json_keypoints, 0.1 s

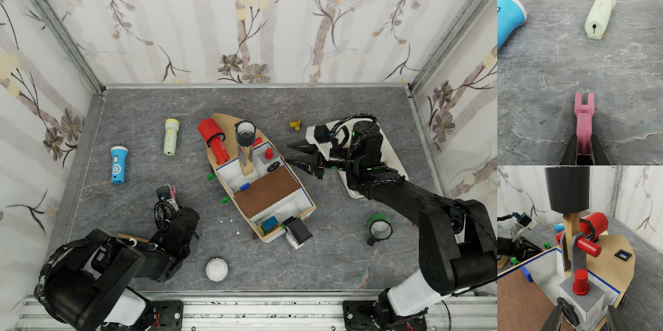R 380 -76 174, 24 95 -18, 97 -24 0, 39. L 296 257 15, 83 24 -51, 26 -96 -2, 14. Camera 2 36 858, 45 0 -89, 0 -100 0
{"right": {"points": [351.8, -190.1, 195.8, 351.5, -68.5, 173.9, 408.7, -82.7, 173.8]}, "left": {"points": [196.5, 228.7, 76.6, 300.3, 240.5, 15.2, 291.3, 273.3, 15.7]}}

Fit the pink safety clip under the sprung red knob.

{"right": {"points": [351.9, -190.1, 195.7, 350.9, -68.4, 173.9, 409.2, -82.7, 173.7]}, "left": {"points": [195.0, 227.5, 88.5, 296.9, 246.3, 27.1, 291.6, 265.6, 27.5]}}
